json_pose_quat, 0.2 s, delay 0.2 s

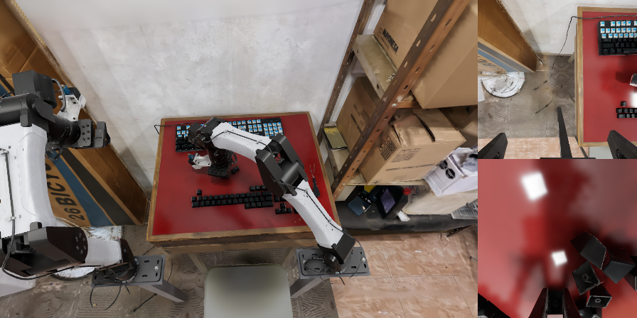R 312 17 14, -3 -11 -99, 96 -28 0, 16. L 275 363 293, 43 1 -90, 4 -100 0, 95. Camera -164 -28 853, 54 -1 -84, -4 -100 -1
{"right": {"position": [0.312, 0.017, 0.014], "rotation": [0.036, 0.798, 0.599, -0.045], "gripper": 0.016}, "left": {"position": [0.275, 0.363, 0.293], "rotation": [0.004, -0.975, -0.017, -0.222], "gripper": 0.095}}

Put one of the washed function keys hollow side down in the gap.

{"right": {"position": [0.310, 0.016, 0.054], "rotation": [0.025, 0.810, 0.586, -0.015], "gripper": 0.012}, "left": {"position": [0.297, 0.315, 0.282], "rotation": [0.012, -0.926, 0.204, -0.316], "gripper": 0.085}}
